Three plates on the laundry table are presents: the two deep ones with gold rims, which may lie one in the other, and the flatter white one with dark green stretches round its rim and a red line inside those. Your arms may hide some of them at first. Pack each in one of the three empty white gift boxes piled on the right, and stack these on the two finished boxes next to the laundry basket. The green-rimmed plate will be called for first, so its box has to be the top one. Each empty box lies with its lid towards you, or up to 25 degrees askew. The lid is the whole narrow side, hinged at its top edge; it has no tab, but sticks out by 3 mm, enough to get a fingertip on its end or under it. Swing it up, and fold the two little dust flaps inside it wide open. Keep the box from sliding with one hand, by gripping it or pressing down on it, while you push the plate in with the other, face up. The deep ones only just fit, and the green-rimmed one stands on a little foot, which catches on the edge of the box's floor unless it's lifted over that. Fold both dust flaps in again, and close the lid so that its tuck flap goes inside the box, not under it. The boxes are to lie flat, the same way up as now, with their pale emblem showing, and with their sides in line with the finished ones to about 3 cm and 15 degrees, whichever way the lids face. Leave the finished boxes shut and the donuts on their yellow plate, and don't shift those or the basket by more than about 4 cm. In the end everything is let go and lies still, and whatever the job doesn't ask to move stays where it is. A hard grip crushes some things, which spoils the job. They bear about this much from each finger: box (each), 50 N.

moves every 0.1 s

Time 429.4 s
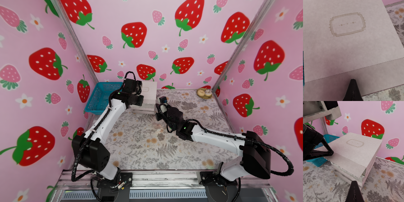C550 R509638357451519585587500550000 L480646371520576562595500469000

R498464523501485500500 L501489496532500490500
R500470528501485500500 L502487501526500492500
R500475531502485501500 L503488503518500494500
R498486534502485500500 L503490501519500494500
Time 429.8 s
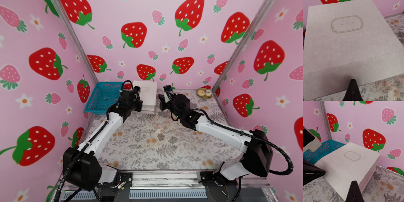C550 R513627367443516581582501558000 L480648369524562575595500469000

R496498536501485499500 L501498493522500493500
R496508536500485498500 L499497488527500491500
R497509536501486499500 L500487492532500490500
R498512534502487500500 L503478508530500490500
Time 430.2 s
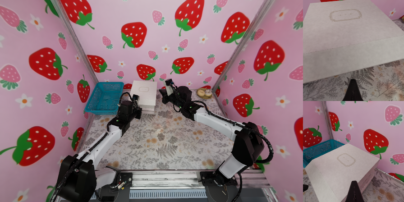C550 R515631380435517574576501565000 L480656364527549583595500469000

R498515532503487500500 L505474521526500492500
R498520528504487501500 L504478527520500494500
R497522525505487501500 L502493524514500496500
R496521520505488502500 L501501518510500497500
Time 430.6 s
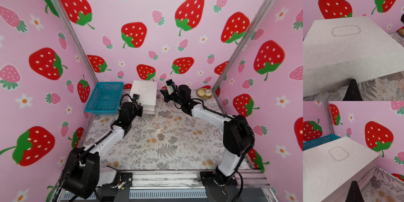C550 R517642389429520568569501572000 L482654371529535589595500469000

R495518516505489502500 L499501513508500498500
R495513512506490502500 L498500509507500498500
R495509510506491502500 L498499506506500499500
R497507510505493502500 L498499504505501499500
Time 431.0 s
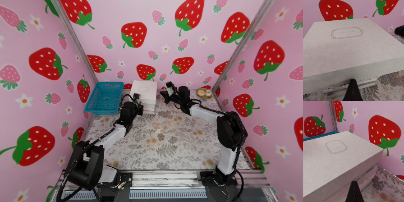C550 R517649392424519562564501577000 L482655374528532590595500470000

R497507509504495501500 L497499502504501499500
R498506509503496501500 L497499502503501499500
R498505509503496501500 L497499501
R498505509503496501500 L498499501
